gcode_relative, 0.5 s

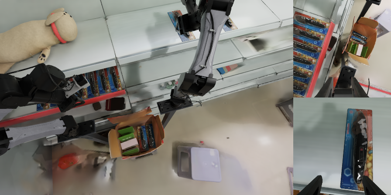R 241 -363 362, 61 8 -79, 10 -99 -2, 66. L 55 162 271, 15 -40 -90, -94 -34 0, 30. Camera -233 -52 816, 37 -10 -92, -27 -96 0

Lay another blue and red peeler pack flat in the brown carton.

T1 G91 G1 X5.1 Y-17.1 Z0.2 A1.0 B0.3 C-2.9 S66.1
T2 G91 G1 X0.0 Y0.0 Z0.0 A0.0 B0.0 C0.0 S30.0
